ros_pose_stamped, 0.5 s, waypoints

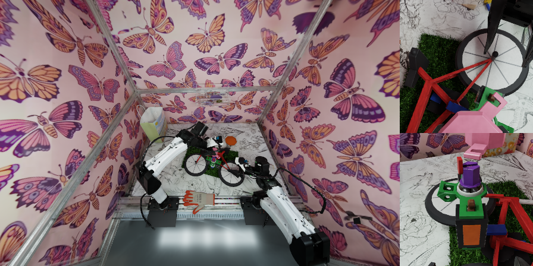R 183 -134 185, 37 89 -27, 92 -38 2, 58. L 243 -29 274, 0 -69 -72, -100 0 0, 40. Camera -116 49 883, 64 1 -77, 0 -100 -2
right_pose: {position: {x: 0.1828, y: -0.1337, z: 0.1846}, orientation: {x: -0.659, y: -0.446, z: -0.508, w: 0.330}}
right_gripper: {position: 0.0579}
left_pose: {position: {x: 0.2426, y: -0.0286, z: 0.2737}, orientation: {x: 0.656, y: -0.656, z: 0.265, w: 0.261}}
left_gripper: {position: 0.0395}

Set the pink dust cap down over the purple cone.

right_pose: {position: {x: 0.1834, y: -0.1341, z: 0.1849}, orientation: {x: -0.657, y: -0.449, z: -0.507, w: 0.331}}
right_gripper: {position: 0.0588}
left_pose: {position: {x: 0.2243, y: -0.0260, z: 0.2679}, orientation: {x: 0.640, y: -0.666, z: 0.267, w: 0.274}}
left_gripper: {position: 0.0000}
